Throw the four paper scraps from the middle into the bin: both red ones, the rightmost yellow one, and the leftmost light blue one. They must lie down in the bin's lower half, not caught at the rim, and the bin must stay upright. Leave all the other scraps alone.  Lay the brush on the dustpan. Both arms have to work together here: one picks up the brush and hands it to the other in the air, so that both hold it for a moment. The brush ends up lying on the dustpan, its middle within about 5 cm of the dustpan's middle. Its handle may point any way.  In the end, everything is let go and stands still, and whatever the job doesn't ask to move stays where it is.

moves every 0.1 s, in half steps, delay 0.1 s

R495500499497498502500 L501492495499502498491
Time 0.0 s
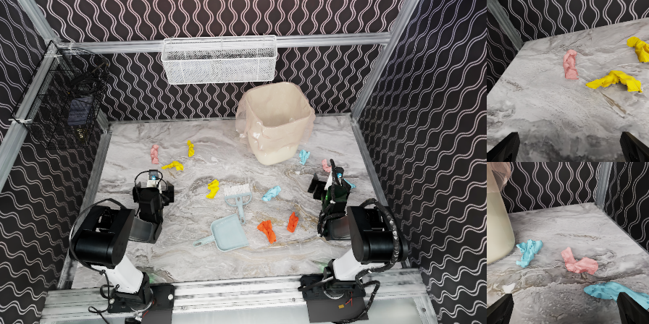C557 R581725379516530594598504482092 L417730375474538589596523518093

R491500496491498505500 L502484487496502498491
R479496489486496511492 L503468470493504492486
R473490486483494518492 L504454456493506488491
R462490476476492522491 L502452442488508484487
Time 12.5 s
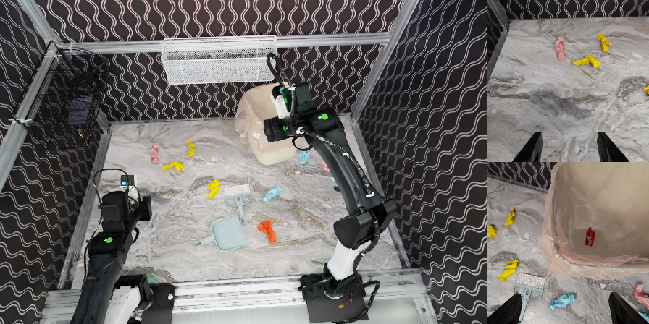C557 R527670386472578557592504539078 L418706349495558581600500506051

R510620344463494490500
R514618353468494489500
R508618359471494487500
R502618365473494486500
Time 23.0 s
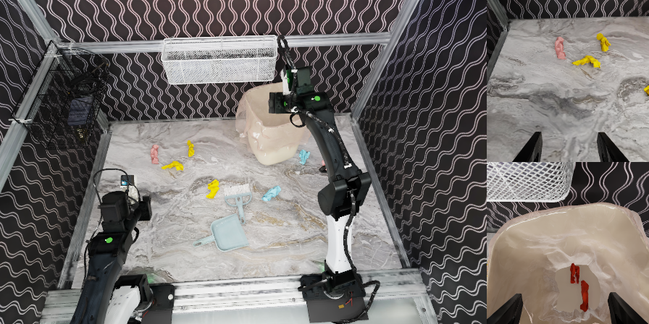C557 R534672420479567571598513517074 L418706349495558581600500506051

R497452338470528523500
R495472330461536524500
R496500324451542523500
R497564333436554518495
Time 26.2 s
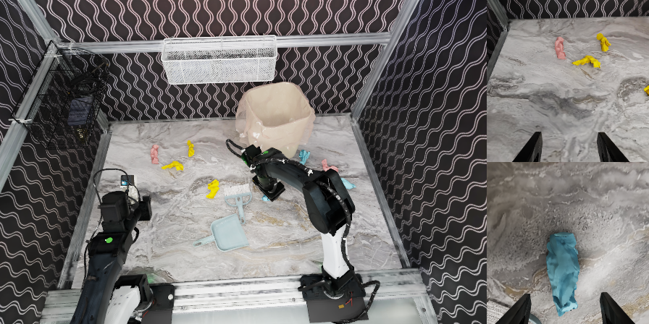C557 R527736367517598512563499423061 L418706349495558581600500506051

R497496502
R497496502
R497496502
R498496504
R497496502
R499510505501496502500
R502524508501494502500
R506534510501492502500
R511544507500494500500
R511546503497494499500
R508544502
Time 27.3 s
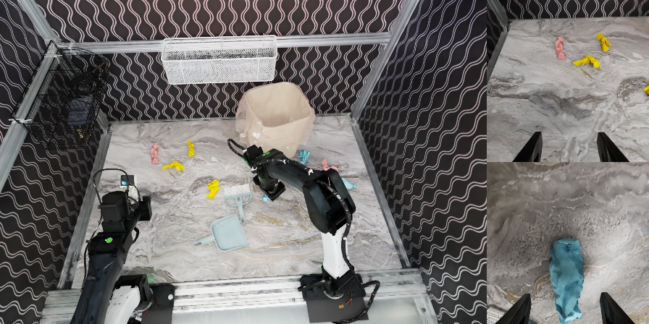C557 R528738369516598514564500423061 L418706349495558581600500506051

R505540501
R505536501
R506532499497496499495
R505528497497496499495
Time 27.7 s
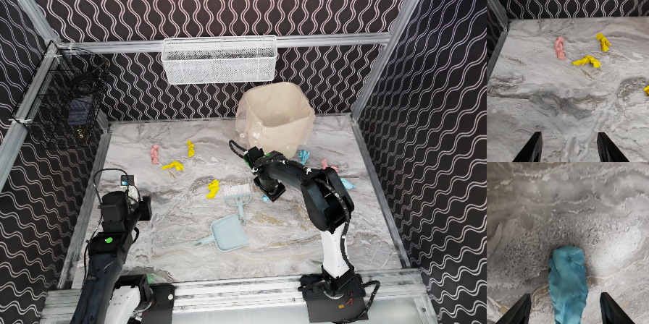C557 R528741370515598514565501424060 L418706349495558581600500506051

R506524494497496499494
R506522494497498499494
R506520494496498498494
R506520494496498498494
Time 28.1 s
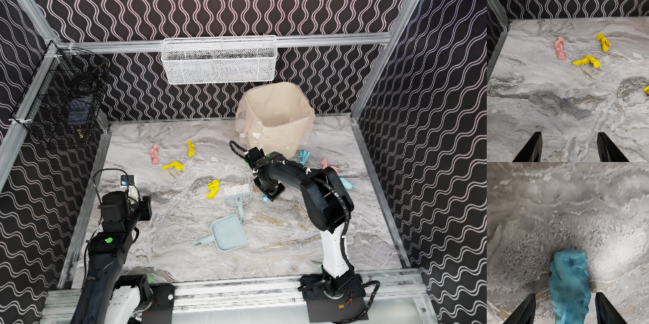C557 R528743370515598515565501424051 L418706349495558581600500506051

R503516493496498498494
R504512495497498499494
R501504497498498501494
R501504497498500501494
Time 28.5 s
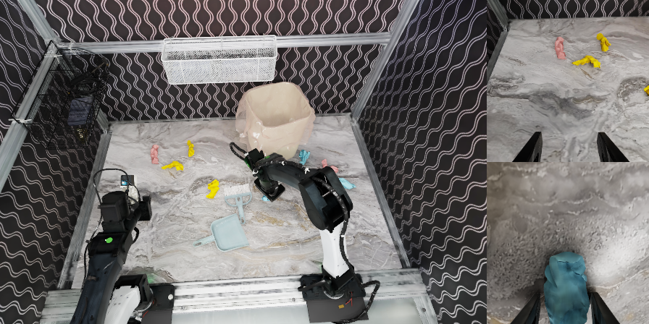C557 R529744370516598514566500425043 L418706349495558581600500506051

R502504496497500499494
R502504496497500499494
R501504495497500499494
R501502495497500499494
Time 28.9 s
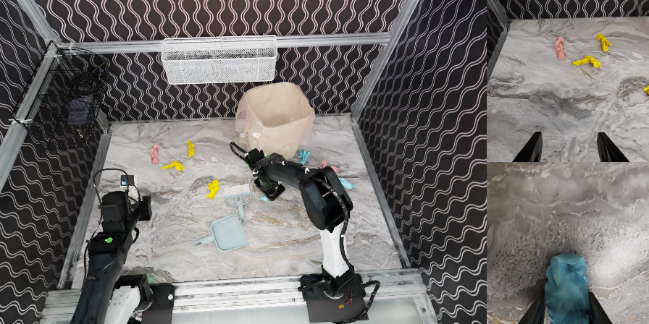C557 R529744370515598514566500425035 L418706349495558581600500506051

R501502495497500499494
R501502495497500499494
R501502495497500499494
R501502495497500499494
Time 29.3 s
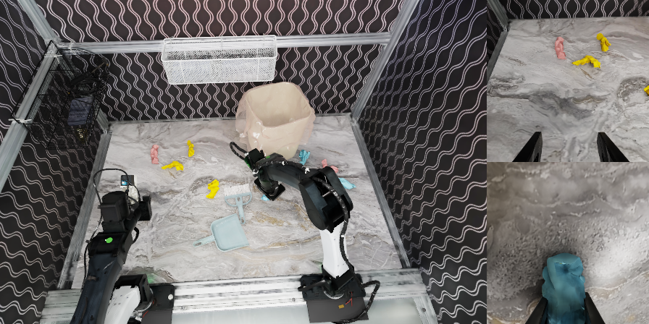C557 R529744370515598514566501425026 L418706349495558581600500506051

R501502495497500499494
R501502495497500499494
R501502495497500499494
R501502495497500499495
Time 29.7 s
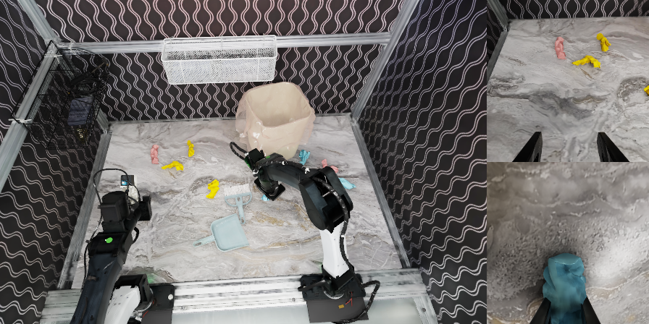C557 R529744370515598514566501425022 L418706349495558581600500506051

R501502495497500499507
R501502495
R501502495
R501482495
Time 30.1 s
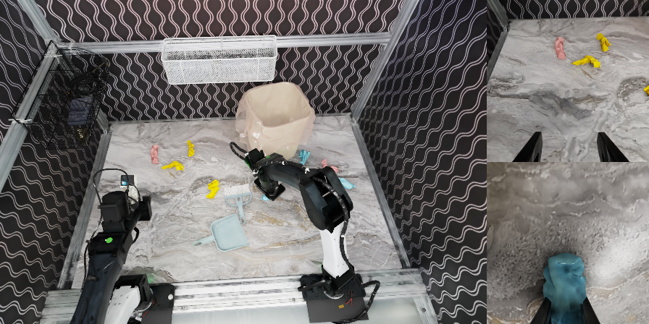C557 R529744370515598514566501425022 L418706349495558581600500506051

R501460495498498501500
R498412497502492503500
R491366505509488506500
R482314513523480512500
R475276517536474518500
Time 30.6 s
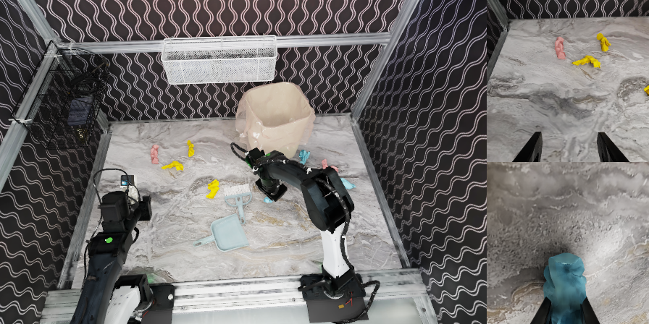C557 R530738367517598508568494427022 L418706349495558581600500506051

R483268499542468519500
R489276481543464516500
R491286473545460512500
R492288475549460512500
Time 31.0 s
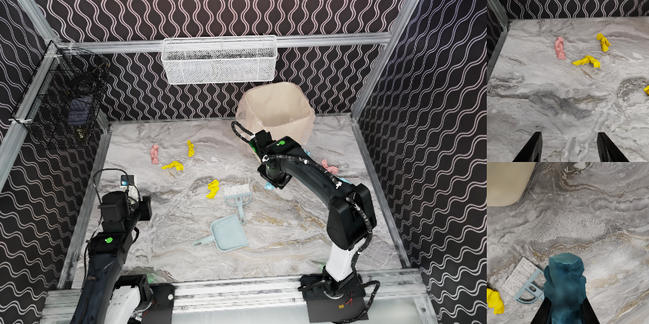C557 R529709365506597524577510437021 L418706349495558581600500506051

R489284493554458512500
R486280508558456514500
R490284546565454514500
R498294569570450511500
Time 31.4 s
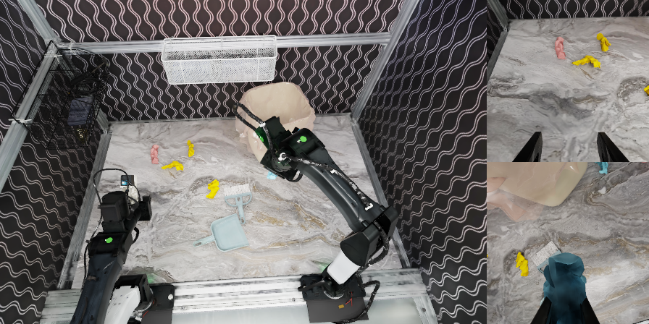C557 R527681363494591541587525458021 L418706349495558581600500506051

R511326610571452506500
R518352646572454503500
R502386677571456494500
R483406691571456490500
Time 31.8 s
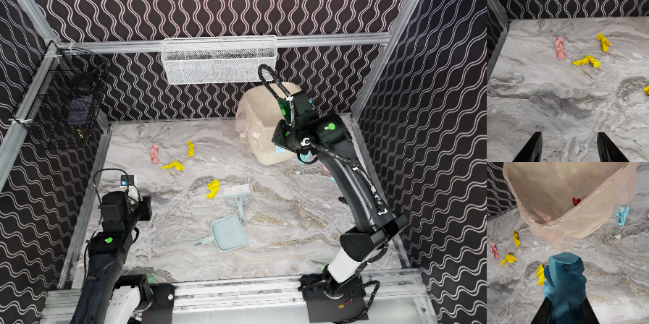C557 R532663378484579558593532482021 L418706349495558581600500506051

R476424695570456483500
R480430690569456479500
R491458667556456473500
R502484646546458467500
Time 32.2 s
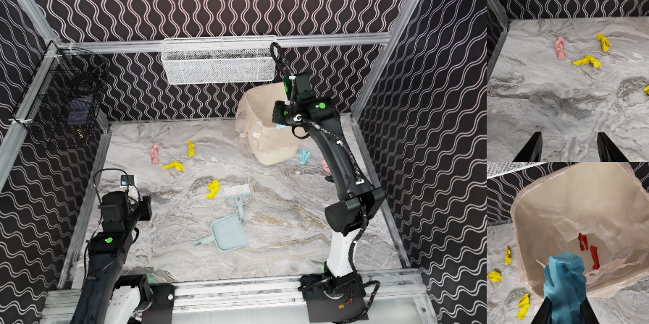C557 R532669405481574565598521504021 L418706349495558581600500506051

R498498604531462470500
R491504573521466473500
R490482548520474483500
R491468531517480490500
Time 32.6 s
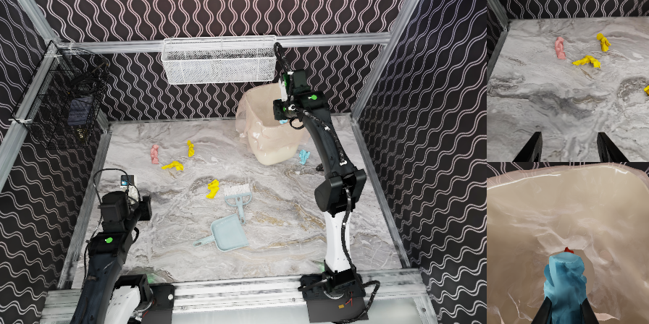C557 R535683421483577561598505521021 L418706349495558581600500506051

R492446521521486496540
R489432521524492502540
R492430517525496503540
R491428520526498508518
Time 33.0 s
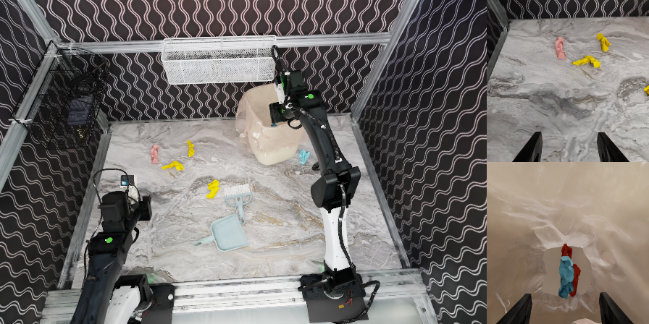C557 R534686421484580557596500528064 L418706349495558581600500506051

R489430521526498508510
R490430522526498508500
R491434520526498508500
R492448517520498506500
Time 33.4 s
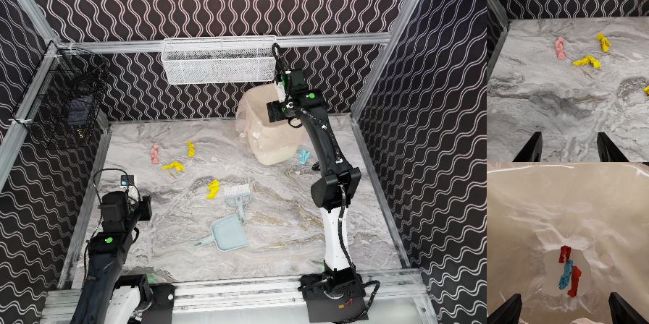C557 R534683422483578560596500528078 L418706349495558581600500506051

R495464510515500505500
R498472504509500504500
R500476500507500503500
R502482496
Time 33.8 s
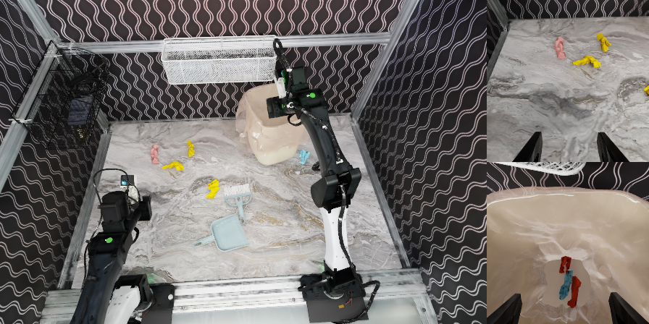C557 R533680425481574565596500529078 L418706349495558581600500506051

R501484495
R501488495
R501494497
hold
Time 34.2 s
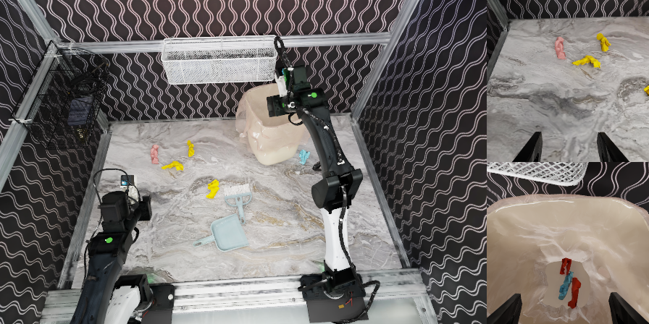C557 R533677424480572566596500529078 L418706349495558581600500506051

R500508500
R500508500
R500508500
R500508500
R500508500
R500508500
R500508500
R500508500
R485496490501502502500
R471484480503504505500
R442456458508508514495
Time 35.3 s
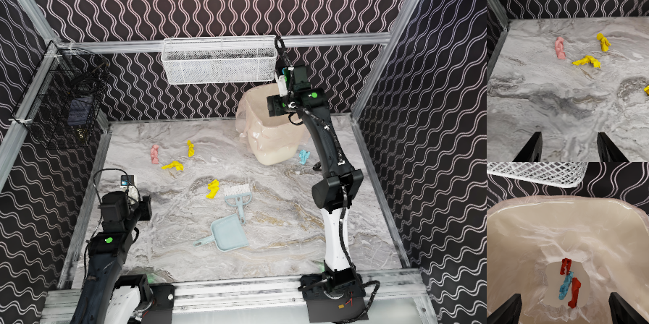C557 R533678424480573566596500529078 L418706349495558581600500506051

R411422439515510521495
R381404420519514531494
R368406414517520539495
R372456409502526538494
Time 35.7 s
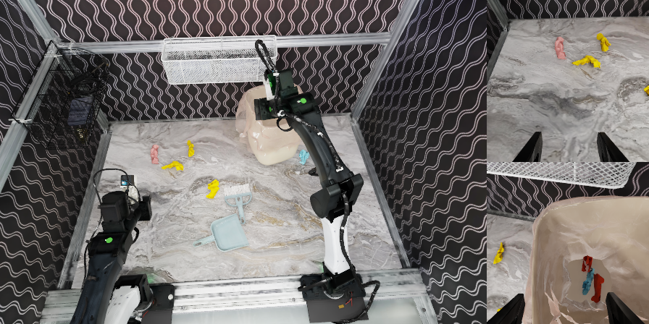C557 R517670413474569568596508528071 L418706349495558581600500506051

R378504411490530537495
R399564414474534527494
R412596418468534520500
R433616421466536509494
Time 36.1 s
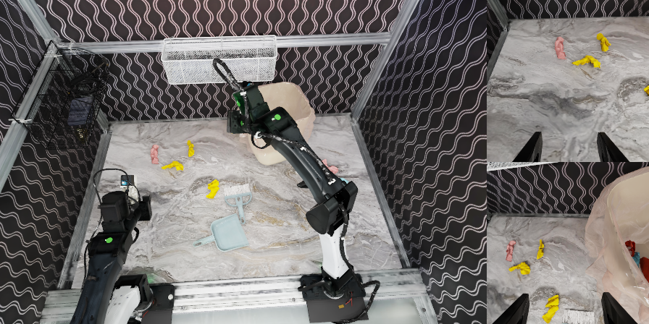C557 R495672396469569565595524520063 L418706349495558581600500506051

R444622424467536504500
R446634430469536495495
R444650436468534489500
R441674442467534480495
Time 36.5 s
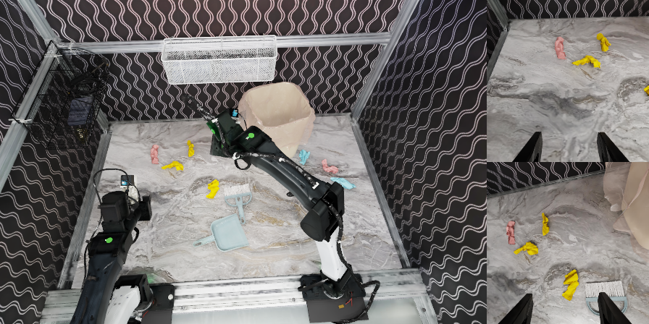C557 R484688382473578556596529505057 L418706349495558581600500506050

R443692441467532473500
R456688447471532468500
R465668454476530468500
R488636477483524468500
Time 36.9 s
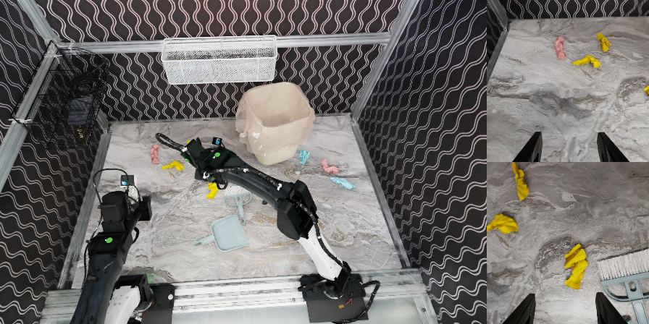C557 R472716373488589544598518490053 L418706349495558581600500506050

R509618495486520466500
R526590505489514467500
R533566508492510472500
R537542503494506475500
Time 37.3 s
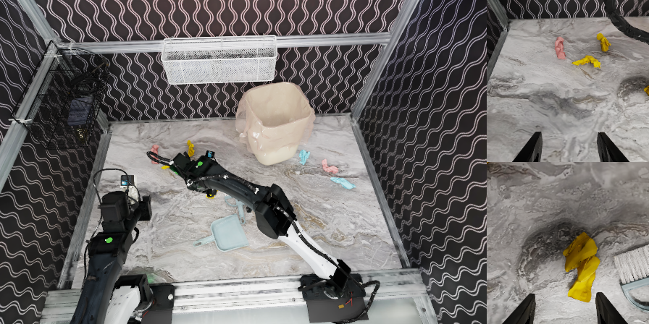C557 R467732371499593537598508482053 L418706349495558581600500506050

R535526500496504479500
R529520501499504482500
R529522501500504484500
R531528500499504482500
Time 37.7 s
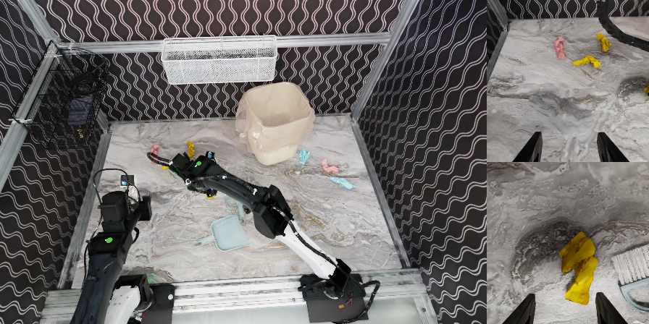C557 R468733371501593536598506482053 L418706349495558581600500506050

R531530500499504482500
R528528499498504485500
R519522500498504489500
R512510500499502494500
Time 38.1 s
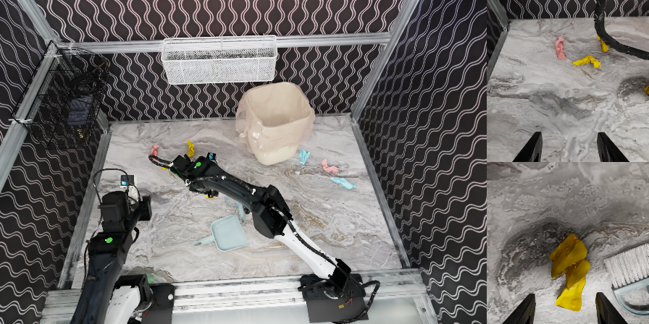C557 R471736372506593535598501481053 L418706349495558581600500506050

R506502499
hold
R497498499
R496498500
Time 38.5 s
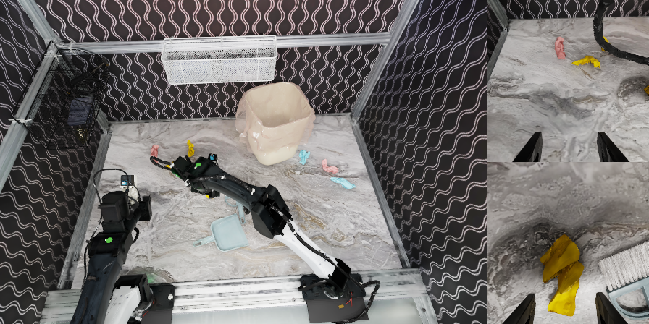C557 R472737371509593535598498480053 L418706349495558581600500506050

R496498500
R497498499
R496498500
R497498499
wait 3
R496514509501498502495
R498528520501496502495
R499538522
R504546521
R504546514
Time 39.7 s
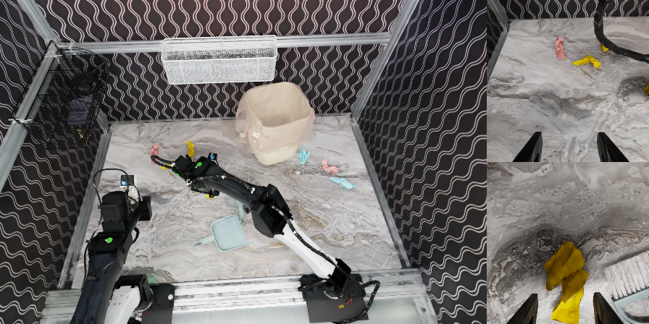C557 R472738374508593536598500480048 L418706349495558581600500506050

R501544509
R500534504498496497495
R499528503499496498495
R501522502497496499494
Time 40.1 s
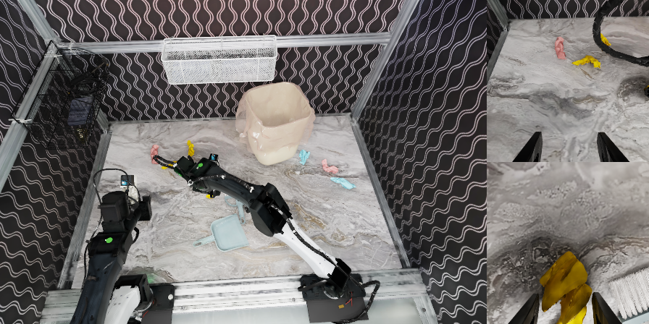C557 R472742375508593536598499480045 L418706349495558581600500506050

R503516501497496499494
R503512501497496499494
R502510499497498499494
R503510498497498499494
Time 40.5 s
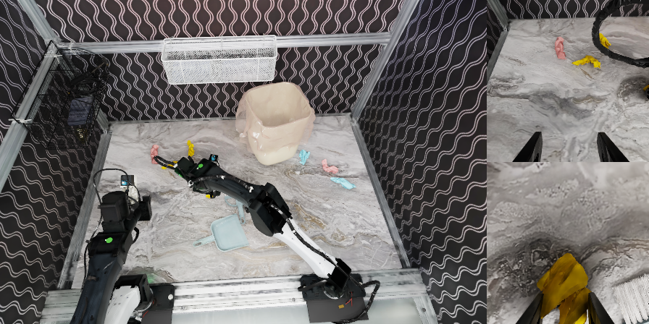C557 R472744376508593536598500480037 L418706349495558581600500506050

R503510498497498499494
R503510498497498499494
R501504497497498499494
R502504496497498499495
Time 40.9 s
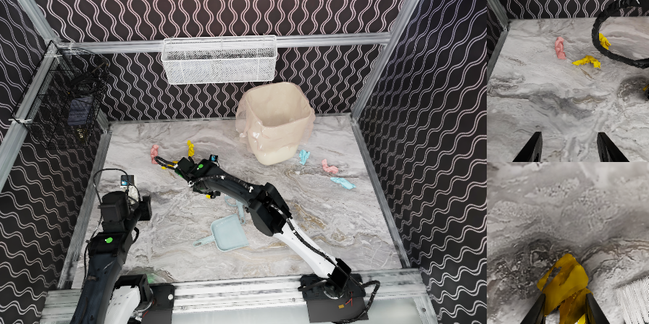C557 R472744376508593536598499481033 L418706349495558581600500506050

R502504496497498499507
R502504496
R502504496
R502504496
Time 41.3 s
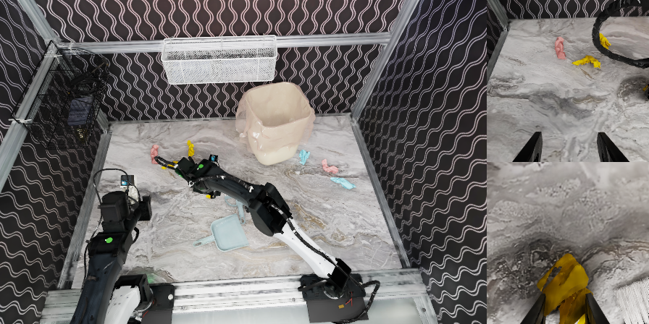C557 R472744376507593537598499482033 L418706349495558581600500506050

R502504496
R502504496
R502504496
R502504496
R501482497501500502500
R501460497503500505500
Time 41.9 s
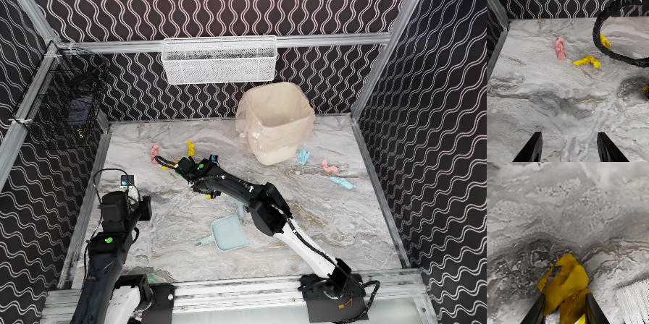C557 R472744376507593536598500482033 L418706349495558581600500506050

R502412503511498514500
R500364512516494523500
R503312528526490531500
R500268549538488540500
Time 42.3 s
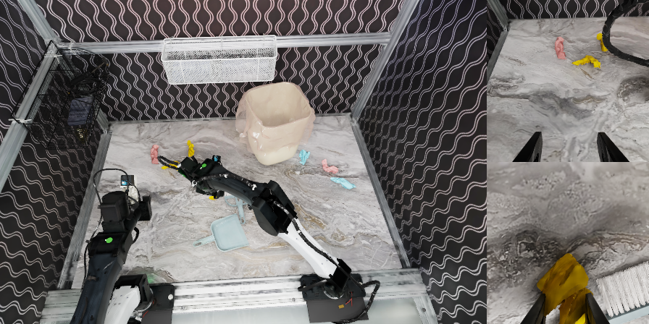C557 R475740374506594534599500484033 L418706349495558581600500506050

R511254557544486541500
R522260555546484537500
R527276556548482532500
R531288558550480528500
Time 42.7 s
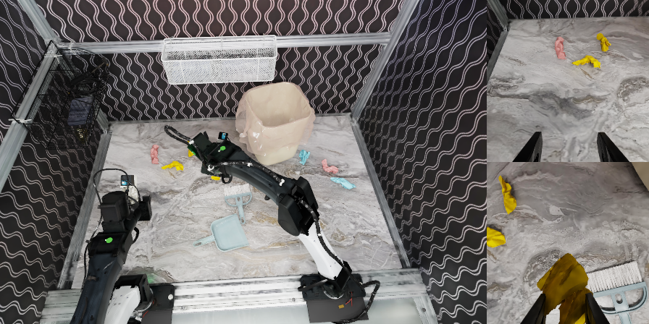C557 R480710380489587547598518491033 L418706349495558581600500506050

R538294566552480524500
R546292572554480523500
R564298583558482519500
R579298588559482516500
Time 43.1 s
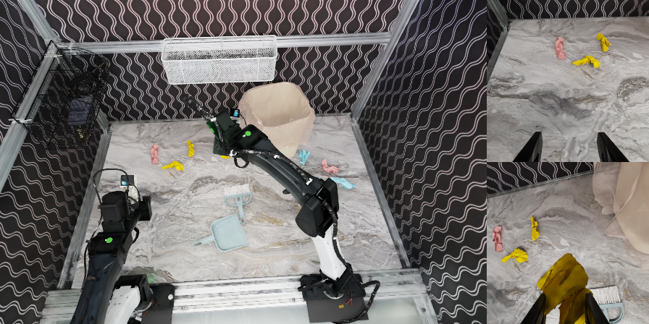C557 R489689390478578559597525503033 L418706349495558581600500506050

R596312596563482511500
R607326599562482506500
R614356606559480497500
R613386609551480488500
